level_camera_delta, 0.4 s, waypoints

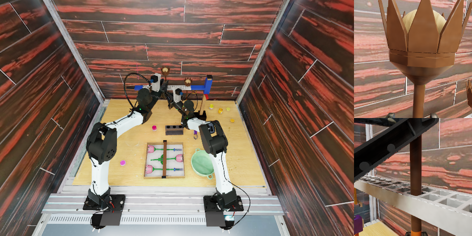R -52 594 677, -70 -29 65, 68 -1 73, 8. L -59 502 676, 47 -24 85, 87 0 -49, 29. Camera 859, 2 78 63, 100 -2 0

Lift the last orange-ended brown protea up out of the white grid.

R501500500500500500497 L500500500500499500471
